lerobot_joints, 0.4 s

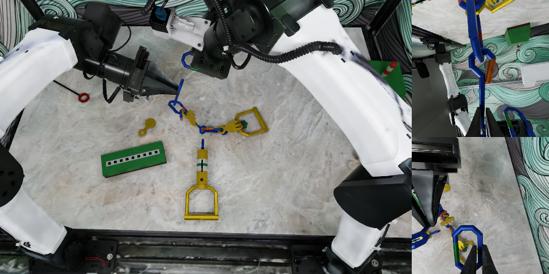R joints 41 112 128 -71 0 -38, 363 8 297, 43 38 -82, 90 -28 34, 6. L joints -14 106 91 -64 68 -91, 319 66 240, -16 -92 -36, 95 -24 18, 6. Camera -2 -18 698, 42 3 -91, 2 -100 -2
{"right_j1.pos": 40.6, "right_j2.pos": 111.8, "right_j3.pos": 127.7, "right_j4.pos": -71.1, "right_j5.pos": -0.5, "right_j6.pos": -37.9, "right_grip.pos": 6, "left_j1.pos": -13.9, "left_j2.pos": 106.1, "left_j3.pos": 91.0, "left_j4.pos": -64.4, "left_j5.pos": 68.3, "left_j6.pos": -90.5, "left_grip.pos": 6}

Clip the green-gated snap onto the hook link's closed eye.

{"right_j1.pos": 42.0, "right_j2.pos": 111.4, "right_j3.pos": 128.0, "right_j4.pos": -71.0, "right_j5.pos": -0.2, "right_j6.pos": -36.2, "right_grip.pos": 0, "left_j1.pos": -14.6, "left_j2.pos": 108.3, "left_j3.pos": 95.2, "left_j4.pos": -64.9, "left_j5.pos": 68.2, "left_j6.pos": -91.8, "left_grip.pos": 0}
